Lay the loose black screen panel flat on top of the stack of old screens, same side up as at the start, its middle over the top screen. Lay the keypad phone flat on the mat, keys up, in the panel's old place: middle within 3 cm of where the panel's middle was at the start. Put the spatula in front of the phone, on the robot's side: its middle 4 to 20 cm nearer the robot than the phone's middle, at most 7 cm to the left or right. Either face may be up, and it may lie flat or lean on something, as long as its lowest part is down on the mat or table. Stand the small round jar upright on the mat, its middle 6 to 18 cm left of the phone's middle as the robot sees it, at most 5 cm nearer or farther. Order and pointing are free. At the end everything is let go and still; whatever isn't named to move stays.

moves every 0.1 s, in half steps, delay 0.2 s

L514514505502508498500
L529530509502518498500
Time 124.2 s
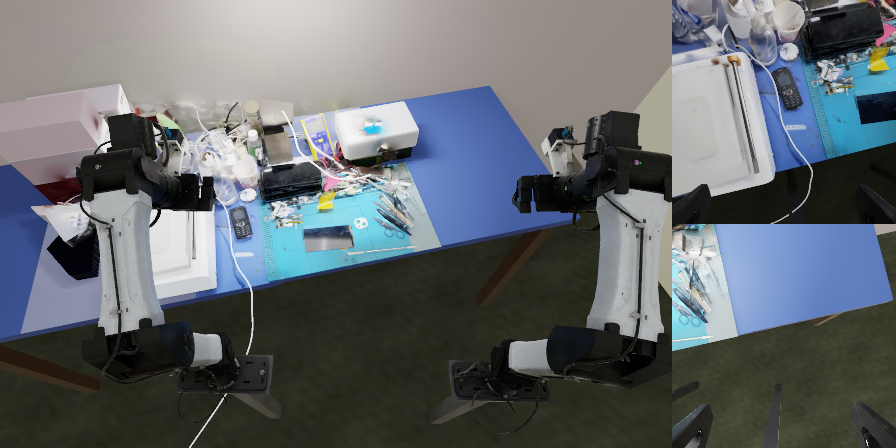C557 R595653364498588548600501501095 L419652367503587549600499496095

L549550515504530496500
L562554519509540495500
L556540520513538493500
L558536524515540493500
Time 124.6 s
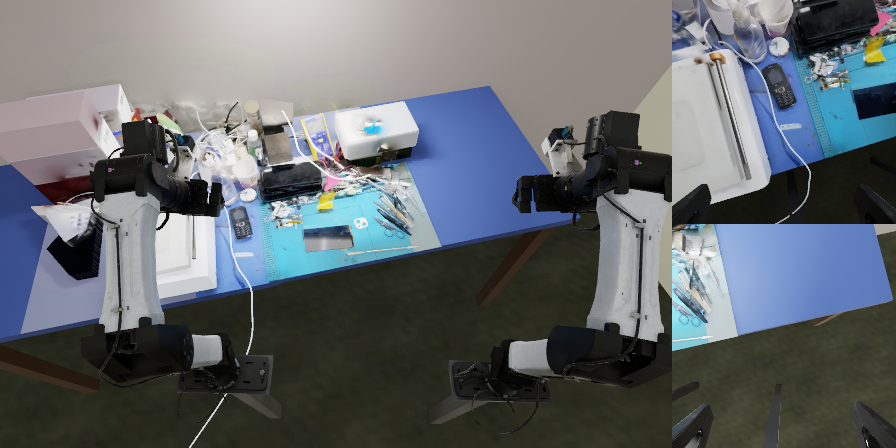C557 R595653364498588548600501501095 L423659368508588547599498488095

L561538528517542494500
L558536524515540493500
L560538524515542491500
L562538526517544492500
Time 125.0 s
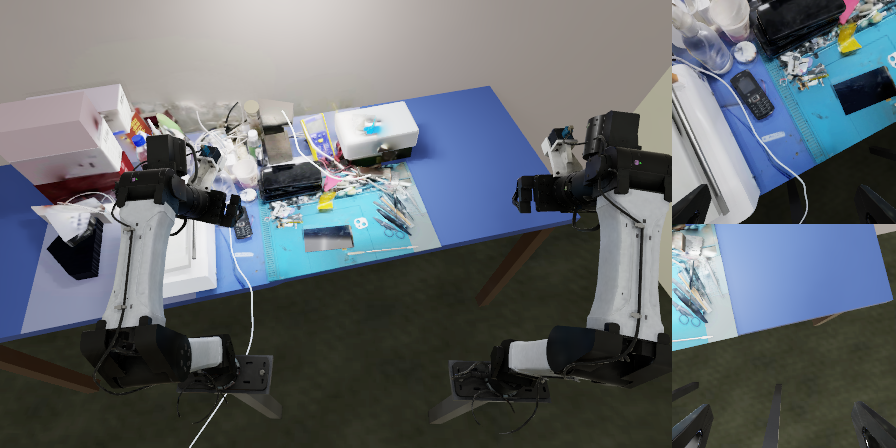C557 R595653364498588548600501501095 L431668371519587546595495470095

L558534522515540493500
L562540521515542491500
L564544525515544491500
L556544522511540491500
